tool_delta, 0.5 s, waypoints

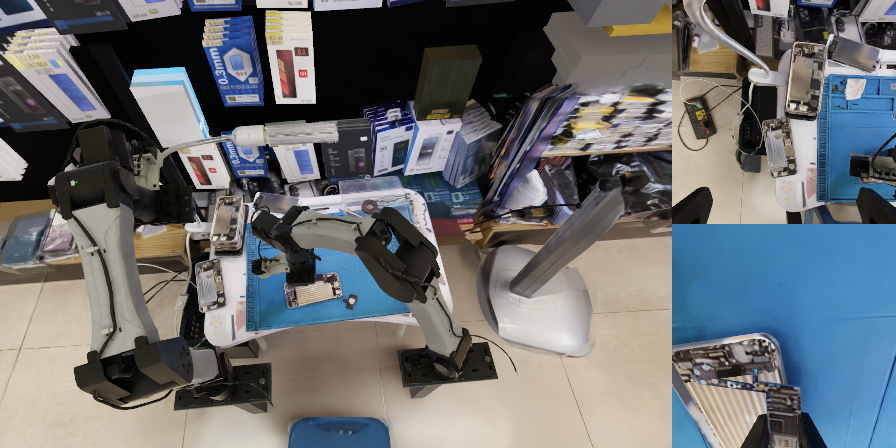R -100 892 378, 0 100 0, -6 0 100, 20. L -339 617 400, -2 90 44, 99 -3 11, 92. Camera 920, -2 86 51, 100 2 0

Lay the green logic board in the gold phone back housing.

R504492488501500483488 L500500500
